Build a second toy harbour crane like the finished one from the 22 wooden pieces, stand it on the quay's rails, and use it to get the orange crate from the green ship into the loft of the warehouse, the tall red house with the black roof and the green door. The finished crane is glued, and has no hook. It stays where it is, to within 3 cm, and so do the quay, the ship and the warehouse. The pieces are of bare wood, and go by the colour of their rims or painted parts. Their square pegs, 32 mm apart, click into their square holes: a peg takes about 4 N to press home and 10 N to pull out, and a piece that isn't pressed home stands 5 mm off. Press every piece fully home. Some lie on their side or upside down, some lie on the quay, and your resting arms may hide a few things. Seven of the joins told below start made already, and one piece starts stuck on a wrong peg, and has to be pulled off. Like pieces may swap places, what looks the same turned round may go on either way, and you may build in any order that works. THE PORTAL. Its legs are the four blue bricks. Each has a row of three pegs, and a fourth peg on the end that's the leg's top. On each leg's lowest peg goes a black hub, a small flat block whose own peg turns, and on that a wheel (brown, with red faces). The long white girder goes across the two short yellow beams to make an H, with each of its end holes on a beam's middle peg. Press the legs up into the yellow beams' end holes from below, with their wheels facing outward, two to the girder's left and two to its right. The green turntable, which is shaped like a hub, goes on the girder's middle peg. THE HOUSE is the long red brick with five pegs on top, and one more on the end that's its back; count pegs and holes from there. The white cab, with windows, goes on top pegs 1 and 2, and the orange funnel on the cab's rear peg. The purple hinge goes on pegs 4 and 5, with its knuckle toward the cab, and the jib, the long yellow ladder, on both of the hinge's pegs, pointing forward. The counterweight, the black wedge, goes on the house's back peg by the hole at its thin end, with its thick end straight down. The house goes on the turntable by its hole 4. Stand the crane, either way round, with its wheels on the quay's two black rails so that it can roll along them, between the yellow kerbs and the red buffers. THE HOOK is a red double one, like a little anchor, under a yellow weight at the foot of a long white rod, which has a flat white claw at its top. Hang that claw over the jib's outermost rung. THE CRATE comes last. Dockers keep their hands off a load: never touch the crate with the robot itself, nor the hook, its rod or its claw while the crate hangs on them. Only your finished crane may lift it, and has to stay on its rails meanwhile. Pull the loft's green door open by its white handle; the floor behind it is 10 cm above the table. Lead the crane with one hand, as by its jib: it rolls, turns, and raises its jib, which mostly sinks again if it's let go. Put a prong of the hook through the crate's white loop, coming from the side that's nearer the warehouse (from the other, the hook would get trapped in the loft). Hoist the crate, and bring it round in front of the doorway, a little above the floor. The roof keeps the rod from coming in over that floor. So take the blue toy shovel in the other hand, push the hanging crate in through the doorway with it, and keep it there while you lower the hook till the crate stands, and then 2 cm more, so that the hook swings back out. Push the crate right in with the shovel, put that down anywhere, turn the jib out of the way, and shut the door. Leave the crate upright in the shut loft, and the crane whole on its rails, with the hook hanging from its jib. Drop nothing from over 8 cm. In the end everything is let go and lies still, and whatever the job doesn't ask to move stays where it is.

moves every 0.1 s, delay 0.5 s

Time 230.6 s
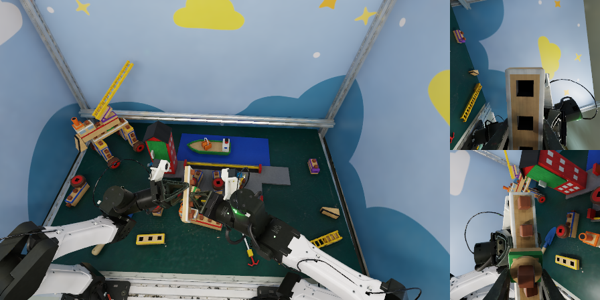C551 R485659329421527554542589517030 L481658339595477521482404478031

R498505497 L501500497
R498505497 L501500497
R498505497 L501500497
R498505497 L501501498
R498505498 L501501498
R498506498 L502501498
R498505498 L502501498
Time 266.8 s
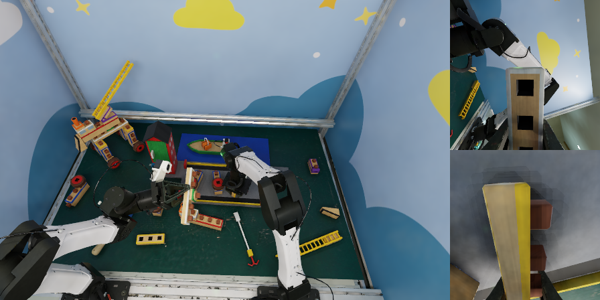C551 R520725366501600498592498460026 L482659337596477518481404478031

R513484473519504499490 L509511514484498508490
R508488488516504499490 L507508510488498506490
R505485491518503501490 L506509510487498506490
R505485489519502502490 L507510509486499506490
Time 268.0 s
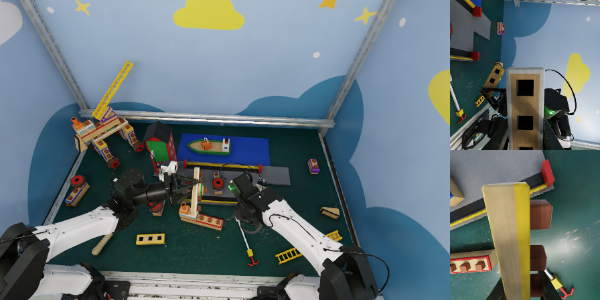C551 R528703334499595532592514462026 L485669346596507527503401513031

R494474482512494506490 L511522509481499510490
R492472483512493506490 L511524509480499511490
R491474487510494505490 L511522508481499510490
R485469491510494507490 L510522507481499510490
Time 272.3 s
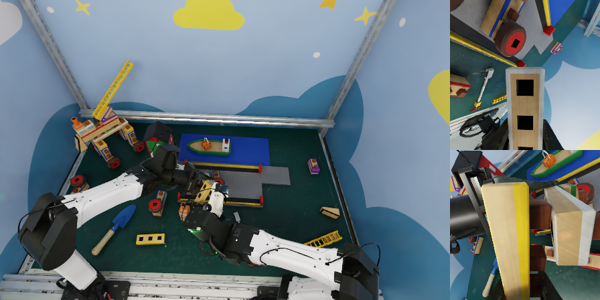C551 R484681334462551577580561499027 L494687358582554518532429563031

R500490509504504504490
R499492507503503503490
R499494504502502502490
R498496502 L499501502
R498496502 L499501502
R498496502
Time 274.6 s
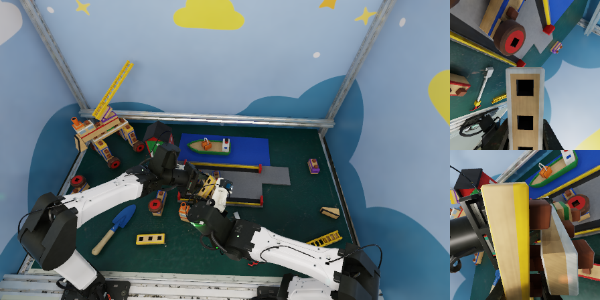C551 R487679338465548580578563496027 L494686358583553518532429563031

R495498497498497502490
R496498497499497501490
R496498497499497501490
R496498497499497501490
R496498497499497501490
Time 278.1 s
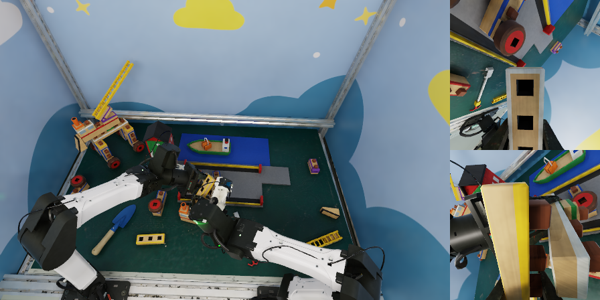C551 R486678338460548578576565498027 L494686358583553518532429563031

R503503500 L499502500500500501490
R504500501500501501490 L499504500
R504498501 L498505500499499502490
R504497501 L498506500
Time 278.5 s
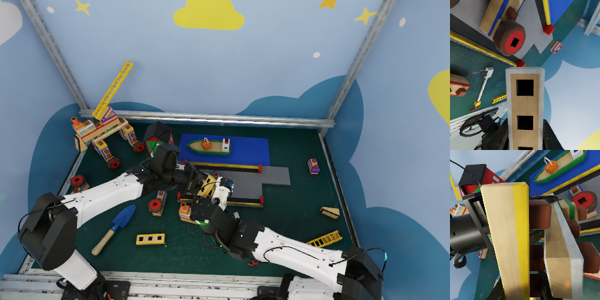C551 R486679338459548578576565499027 L494686358583553518532429563031

R504496501501501500490 L497507500498499502490
R504496501 L497508500498499503490
R503496502501502500490 L497509500498499503490
R503496502 L497509499498499503490
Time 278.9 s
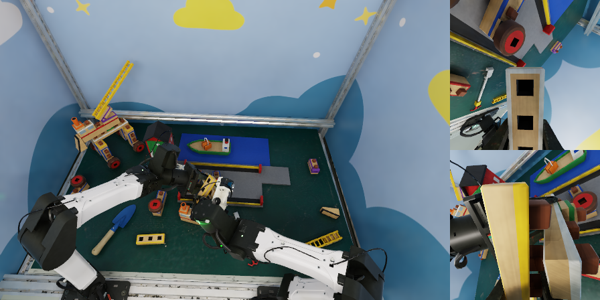C551 R486678338459547578575566499027 L494686358583553518533429562031

R503496502 L497509500498499503490
R505499502 L497508500498499503490
R507501502 L498508500498499502490
R506503501500501499490 L499505499
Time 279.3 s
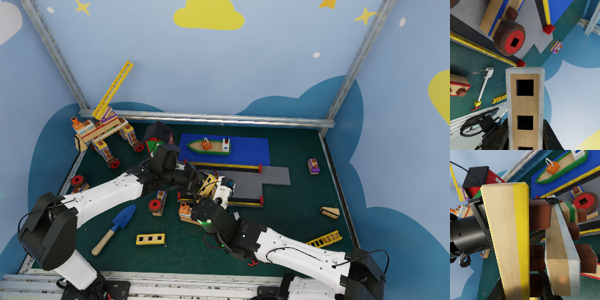C551 R487677338458547578575567500027 L494686358583553518533429562031

R505506501 L500503499499499501490
R504508501 L500502500500500500490
R502510500499501497490 L500500500
R502509501
R502509501
R502509501
R502509501
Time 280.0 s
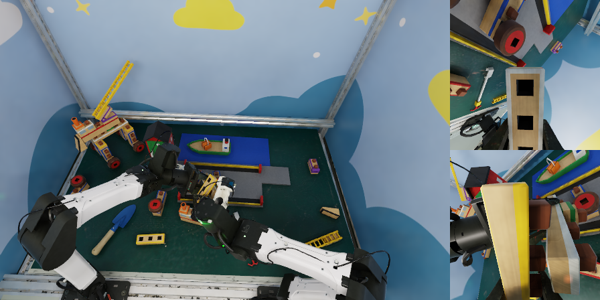C551 R487677338458547578574567500027 L494686358583553518533429562031

R502509501
R502509501
R502508501
R502508501
R503507500
R503506500
R503506500
R503506500
R503506500
R503506500
R503506500
R503506500
R503505500
R502505500
R502504500 L500498501
R502504500 L501498500
R502504500 L501498500
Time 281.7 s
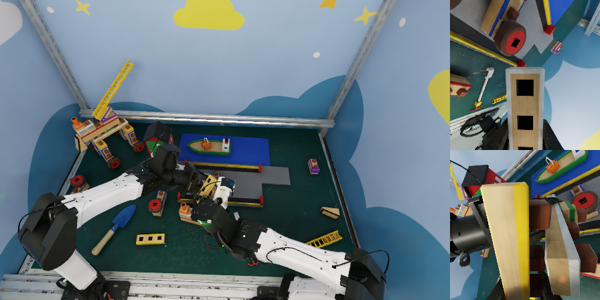C551 R487678338458547578575566500027 L494687358582554518533429562031

R502504500 L501498500
R502504500 L501498500
R502503500 L501498500
R502503500 L501498500
R503503500 L501498501
R502502500 L501498500
L501498500
L501498500
R505499502500502500490 L499500500499500500490
R508498503501503500490 L498503501
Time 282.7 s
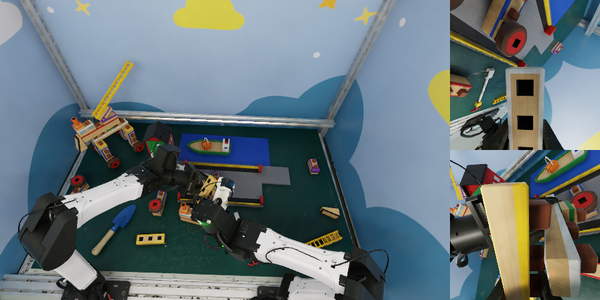C551 R487679338459548578575566500026 L494687358582554518533429562031

R508498503 L498503500
R508498503 L499503499
R509501502500503495490 L500500499
R510502502500503490490 L501497499
R512504502499504486490 L501497499
R514505502499504482490 L501496500
R515506503499504480490 L501496500500501499490
R515507502500504479490 L501495500
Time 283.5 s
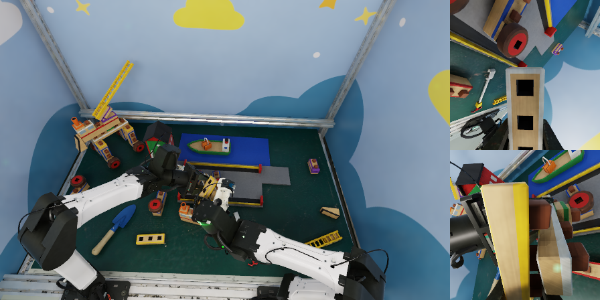C551 R487680338460548578576565499026 L493688358582555518533429563031

R515507501499504478490 L501494500
R515507501499504478490 L502493500501502498490
R516507500499504482490 L502492500502502498490
R517507500499503486490 L501491500502502497490
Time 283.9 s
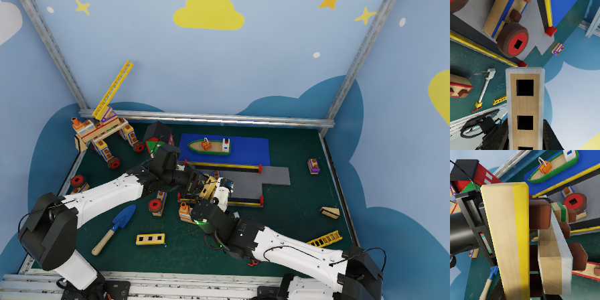C551 R488680337464553577581558498026 L494688358582555518533430563031

R523511500498505487490 L500488501502502497490
R528514501498506485490 L499485502502502496490
R533517501498506485490 L498482502502502495490
R540521501498506484490 L497480503503502494490
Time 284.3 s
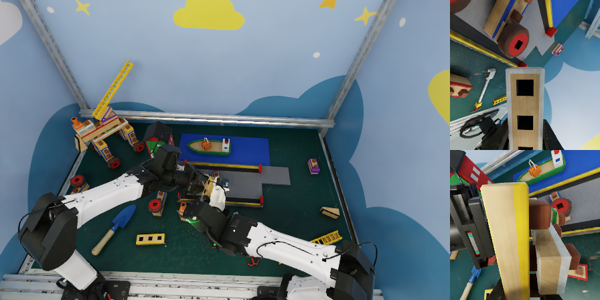C551 R490682338475558577590544496026 L493688358582555518533430564031

R539520501497508485490 L497480503503502494490
R537519501496511486490 L497480503503502495490
R537520501494513483490 L496482503502501496490
R538519500494514480490 L496482503502501496490
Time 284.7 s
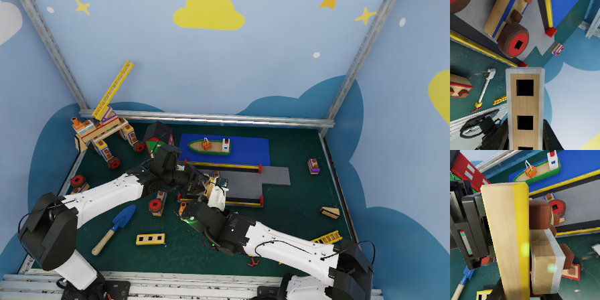C551 R491683338478559577592540495026 L493688358582555518533430563031

R529514500496510483490 L497486502502501497490
R521511501498506486490 L499489501502501497490
R516508501499503489490 L500492502502501499490
R515508502499503489490 L499492502
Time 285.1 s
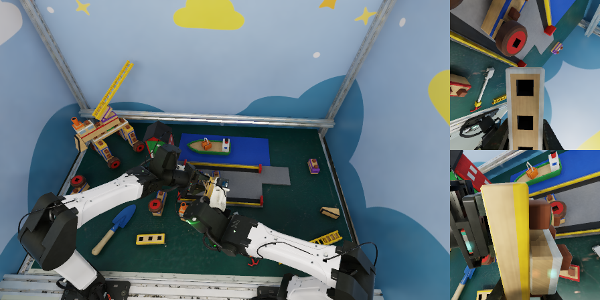C551 R492682337477558578591540497026 L494687358582554518532429563031

R511506501499502490490 L500493502
R508504501499502492490 L500495501
R505502501500501493490 L501496501
R503501501500501494490 L501497501502501500490
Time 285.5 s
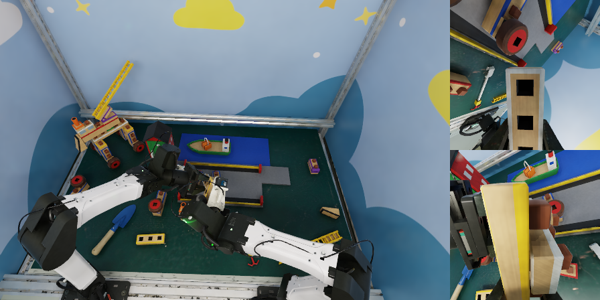C551 R492682337479560577592539494027 L494687357583554517532430564031

R500500501500500495490 L501498500
R499499501500500496490 L501499500
R497498500501497500490
R494497500502495504490
R495497500501497502490
R495497500500499500490
R496497500
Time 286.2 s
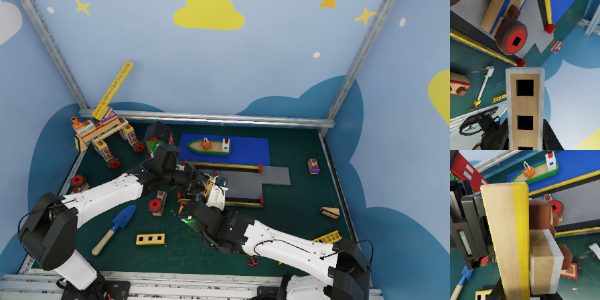C551 R492682337480560577592538494027 L494687357583553517532430563031

R496497500
R496497500
R496497500
R496497500
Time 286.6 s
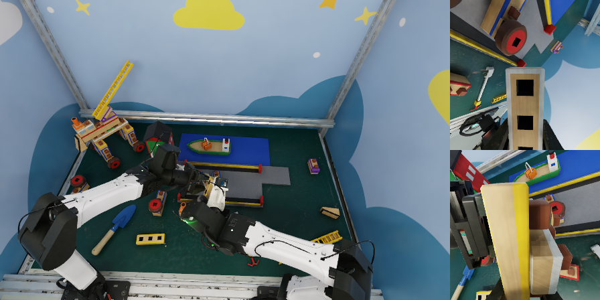C551 R491682338479559578592539496027 L494687358583553517532429563031

R496497500
R496497499
R497497499
R497497499
R497498499
R497498499
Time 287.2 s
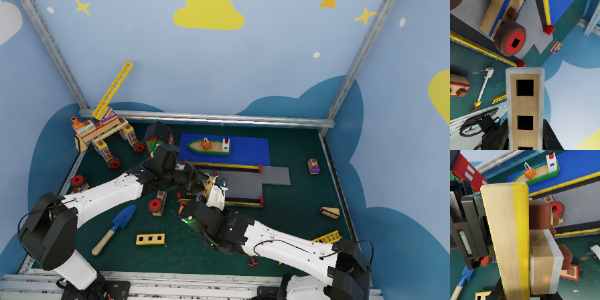C551 R491682338480559578592538495027 L494687358583553518532429563031

R497498499
R497498499
R497498499
R497498499
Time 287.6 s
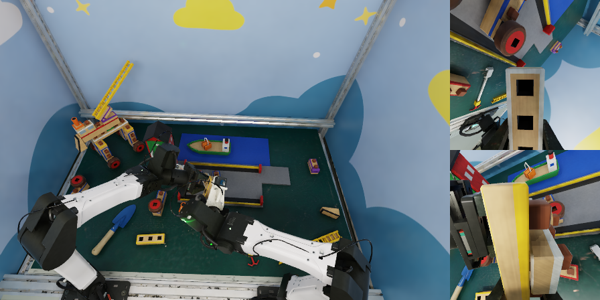C551 R491682338480560578592538495027 L493687358583553517532429563031

R497498499
R497498499
R497498500
R498498500
R498498500
R495496499500498502490 L501501500
R493494498500497503490 L501503499
R492494498500497503490 L501503499
R491492498501496504490 L502504499500500501490
R489491498501496505490 L502506498
R489491498501496505490 L502506498
R489491498501496505490 L502505498
R489491498501496505490 L502505498
R489491498501496505490 L502505498
R489491498501496505490 L502505498
R489491498501496505490 L502505498
R490491499501497505490 L502505498
R491491499501497505490 L502505498
R491491499501498505490 L502505498
R491491499501498505490 L502505498
R491491499501498506490 L502505498
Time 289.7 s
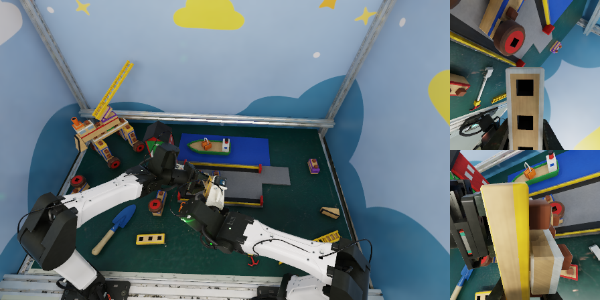C551 R491681338480560577593537495027 L493686358583553518532429563031

R491491499501498506490 L501505498
R490491499501498506490 L501504498
R490491500501498506490 L501504498
R490490500501498506490 L501504499
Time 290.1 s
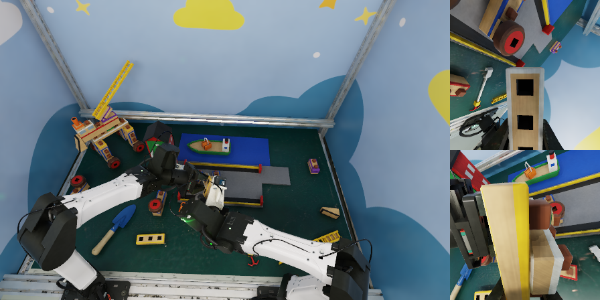C551 R491681338480560577593537496027 L494686358583553518532429562031

R490490500501498506490 L501504499
R490490500501498506490 L501504498
R490490500501498506490 L501504499
R490490500501498506490 L501504498
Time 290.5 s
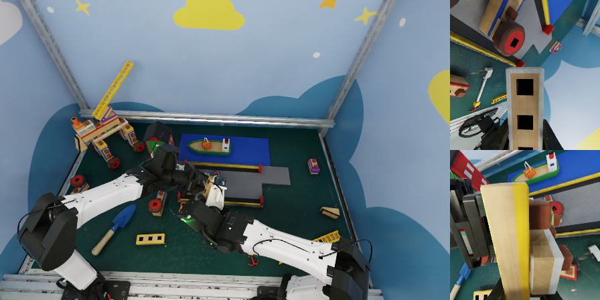C551 R491682338480560577593536496027 L494687358583553518531428562031

R490491500501498506490 L501504498
R490491500501498506490 L501504499
R497496500501500503490 L500501499
R504500501500502500490 L499499500
R504500501500501500527
R503500501500501500527
R504500501500502500523
R513504504501505497500 L496498502497499499490
R513503504501506498500 L496498502496499499490
R513503504501506498500 L497498502497499498490
R516496495501506498500 L496496503501499497490
R519488486501506498500 L496494503506500495490
R523480476501505498500 L495491504512500492490
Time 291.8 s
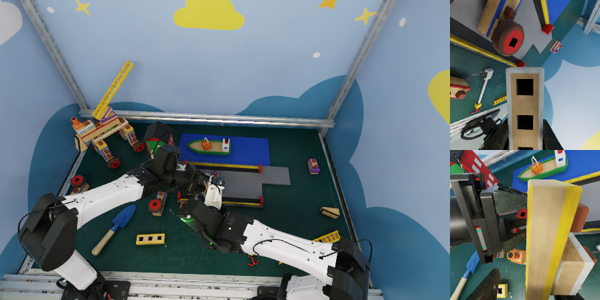C551 R489681337475561575592539499053 L494687357583553519533427560031

R528472471502506498500 L494487508518498491490
R527477482502507499500 L494488511515497493490
R540481495499510496500 L495486513515496492490
R561499507495513486500 L496477512517497490490
R569507509492512481500 L495474510518497489490
R574511510488513481500 L495470509519498489490
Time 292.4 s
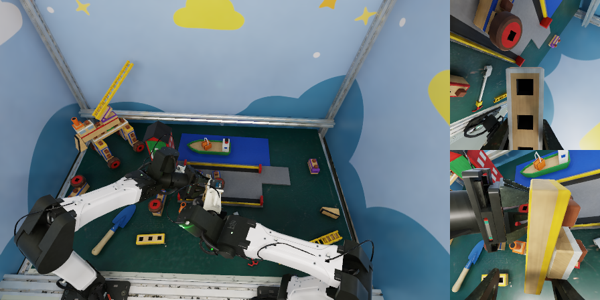C551 R488679332473562574593537502053 L494686355585550517533424557031

R576516511486513481500 L495466508520498488490
R576522511484513480500 L495465508520498487490
R575527507482514481500 L493465506520498487490
R574529503481514482500 L493464506520498487490
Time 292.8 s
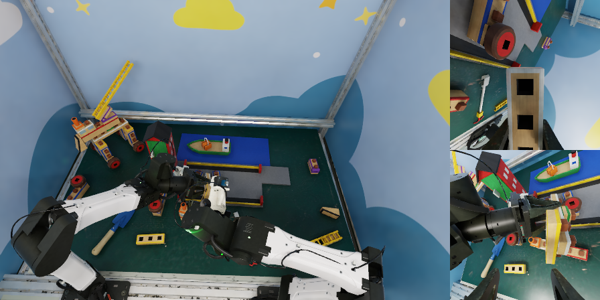C551 R490663326464558573588548505053 L493688356587543525529416545031

R573529501480514484500 L492463505520497487490
R573530498479516486500 L491460504521497486490
R571531496478517489500 L490458502522497486490
R564532492479516490500 L490458501521498486490
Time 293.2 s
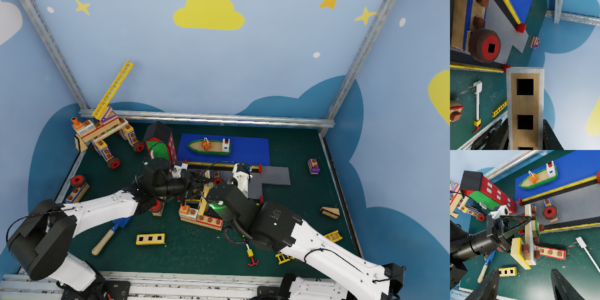C551 R504658331471564571588547494053 L493686357589533531523408532031

R563535489479517492500 L489455498522498486490
R562537488478518494500 L487453495523499485490
R556536487480517495500 L487456495520499486490
R553541485479517497500 L486454490521500485490
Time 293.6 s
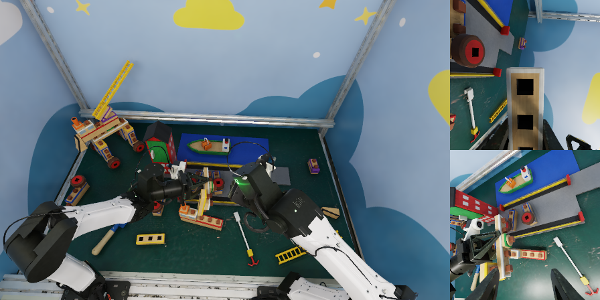C551 R520657336479572566587544479053 L492682356591521535515403518031

R552546483479518499500 L485452485521501485490
R549548482478517499500 L485455483520502486490
R546555481479517500500 L485454476519505486490
R542559482480517502500 L485456469518507487490
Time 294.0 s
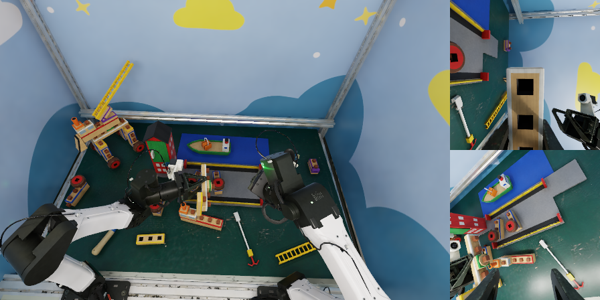C551 R535659339486577562582544464053 L490676354593507537506400502031

R542562482480518503500 L484459464517509488490
R539562484482517503500 L486464460515511490490
R534562484484515504500 L489469457513513492490
R516549480488509505500 L492478469509510494490
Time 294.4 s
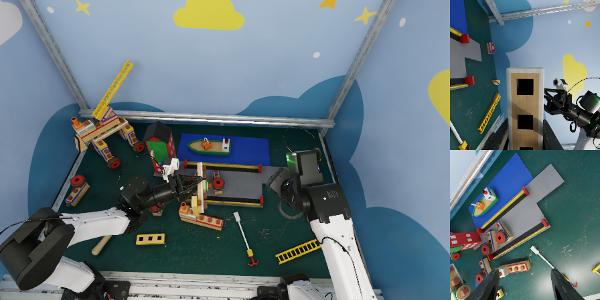C551 R547662341490580560574546451053 L488669350593492536497401487031

R499533475493504507500 L494484482505507496490
R482517472498498509508 L495489494503503496490
R474513469500496511508 L495491498501502497490
R470516469499494513505 L494492499501501497490
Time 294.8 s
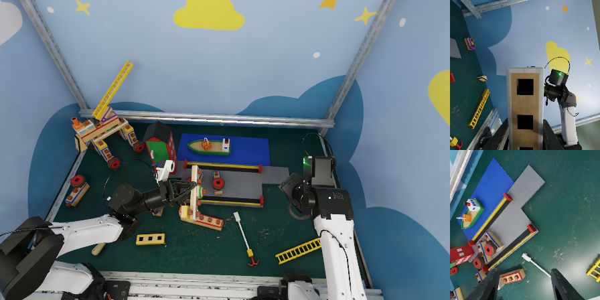C551 R558673342493582556564547439053 L485661340595480526487404474031

R470519470497494514500 L494493500
R471521473496493514500 L494493500
R471520476496492514500 L494493501
R472521478495492514500 L494493501
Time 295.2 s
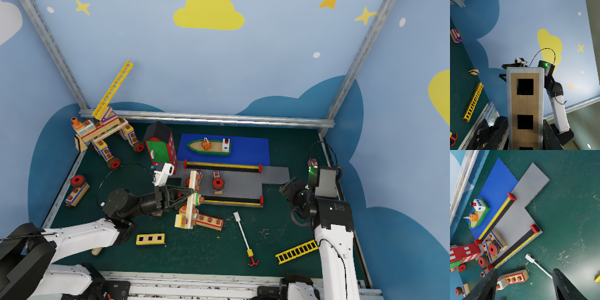C551 R557674341488578561562554444057 L484658334596477518483406470031

R472521480495491514500 L494493501
R472521482494490513500 L494493501
R473520484494489512500 L494493501
R473521487493489511500 L495493500
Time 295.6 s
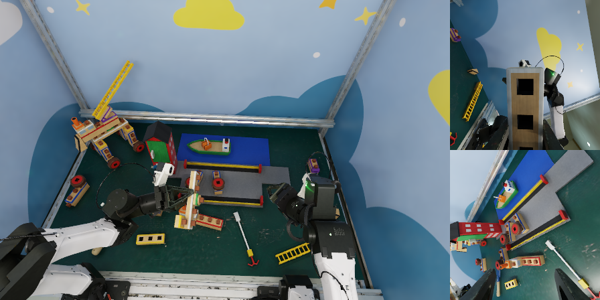C551 R543667335465562571563571468061 L484658334596477517483406470031

R473521488493488511500 L496495500
R473520489493488511500 L497496501
R473519491493487510500 L497498502
R473519492493487509500 L497498502
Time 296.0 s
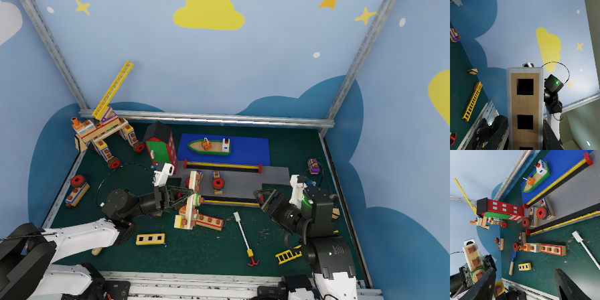C551 R531662330445546569557581492061 L484658333596476516482407469031

R473519494493486508500 L497498503
R472521496492486507500 L497498503
R471522498491486506500 L497498503
R472523499490487505500 L497498503
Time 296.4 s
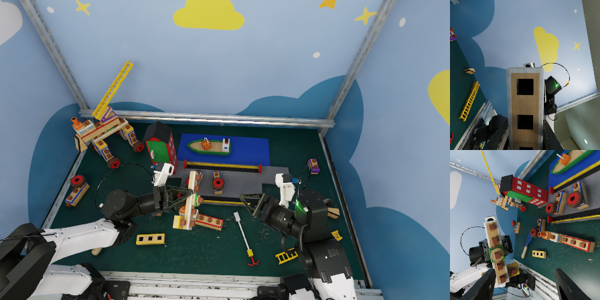C551 R520658326426533559548587512061 L484657333596475515480407470031

R476524501490489504500 L497498503
R481526503489493502500 L498498502
R489528505487497500500 L499498501
R491531506486500498500
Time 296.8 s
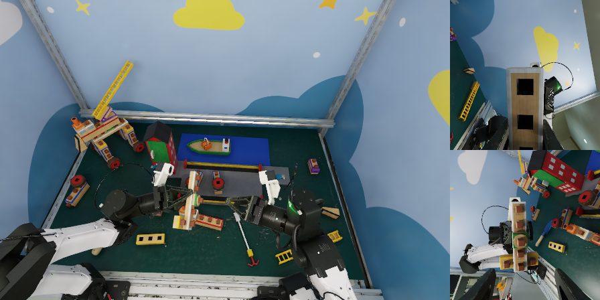C551 R509653322411520542534589530061 L484657333596475515480407470031

R493535508485503496500
R493537509484503495500
R495540512483505494500
R496541513482506493500
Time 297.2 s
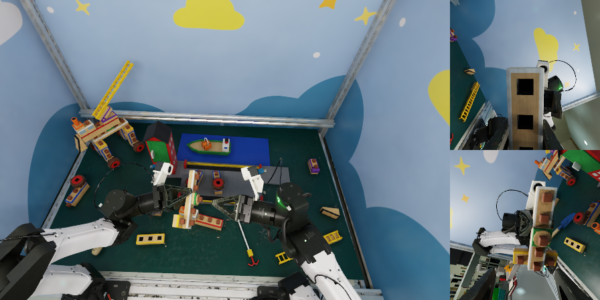C551 R499650320404511525521589541061 L483656333595475516480407470031

R495540512482506493500
R495540513482506493500
R498540514482507493500
R502539515483509493500
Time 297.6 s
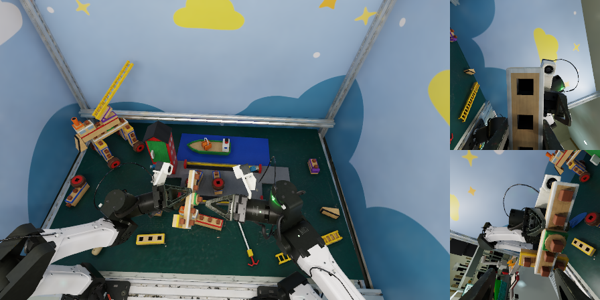C551 R495649320402508518515588545061 L483656333595475516480407470031

R504538514483509493500
R504539513483509492500
R504540513482509492500
R505541513482509492500
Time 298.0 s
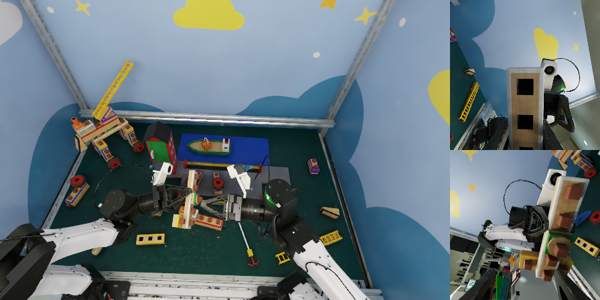C551 R492650319401507515513588545061 L483656333595475516480407470031

R505541513482509492500
R505541513482509492500
R505541513482509491500
R505541513482509491500
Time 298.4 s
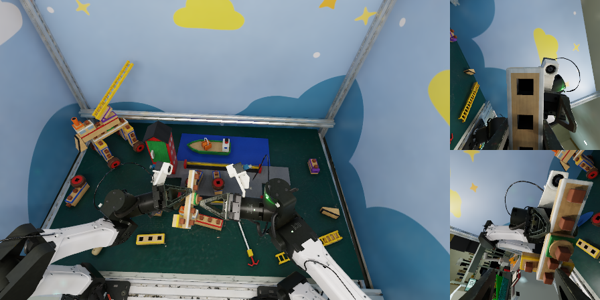C551 R492649320401506514512588546061 L483656333595475516480407470031

R504538512483508492500
R504536511484508492500
R504536510484507492500
R504536510485507492500
R504535510485507492500
R504536510485507492500
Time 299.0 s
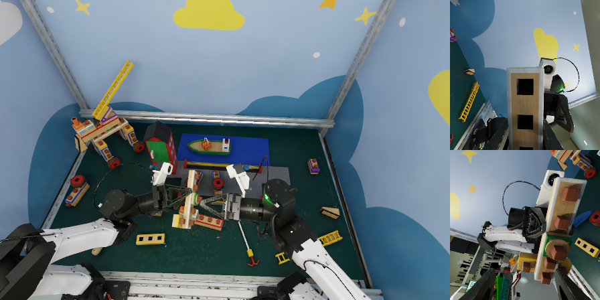C551 R492650320401507515513589544061 L483656333595475516480407470031

R504536510485507492500
R504535510485507492500
R504536510484507492500
R504535510485507492500
R504536510485507492500
R500500500500500500500 L500500500
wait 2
R501506504497502498500
R502510505495503497500
R502510505495503497500
R502510505495503497500
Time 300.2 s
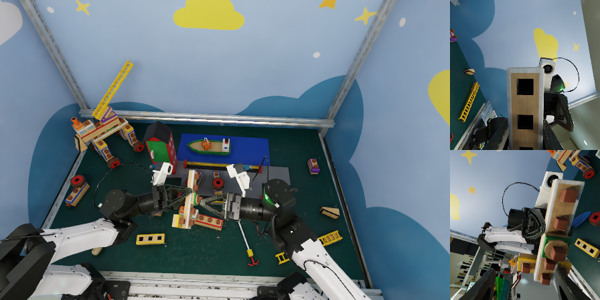C551 R492649320401506515512589545061 L483656333595475516480407470031

R505518508495504497500
R508526510494504497500
R507526509494503497500
R505532510491503495500
R502533509489503494500
R500534510486504492500
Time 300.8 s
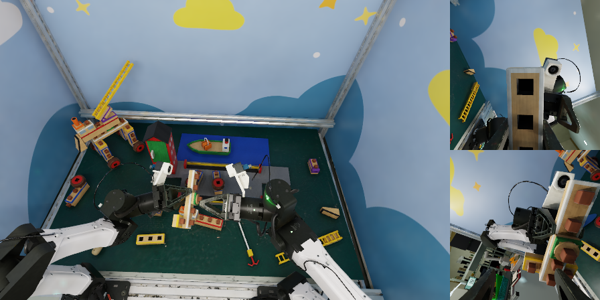C551 R492648319401504513510587548061 L483656333595475516480407470031

R498537512484504491500
R499534511485504491500
R499533510484505491500
R499530509484505490500
